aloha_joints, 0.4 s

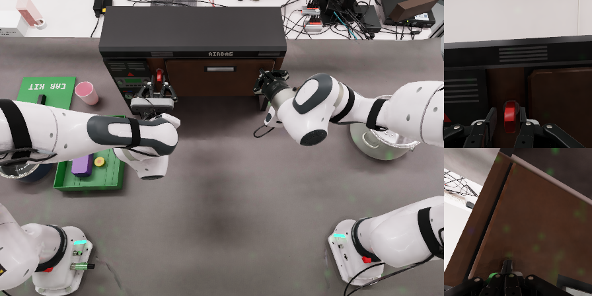R joints 23 -3 12 -135 -131 153 -57, 533 -178 315, 90 24 -38, -36 88 -31, 1. L joints -45 8 -8 -141 123 106 -151, 519 180 294, 100 1 0, 1 -100 -5, 33. Camera -57 0 1049, 39 -4 -92, -3 -100 3
[-0.778, 0.148, -0.132, -2.459, 2.153, 1.858, -2.636, 0.38, 0.407, -0.059, 0.216, -2.362, -2.282, 2.679, -0.990, 0.01]

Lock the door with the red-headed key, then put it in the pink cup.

[-0.765, 0.156, -0.134, -2.447, 2.168, 1.874, -2.629, 0.38, 0.397, -0.036, 0.204, -2.326, -2.315, 2.705, -0.988, 0.00]
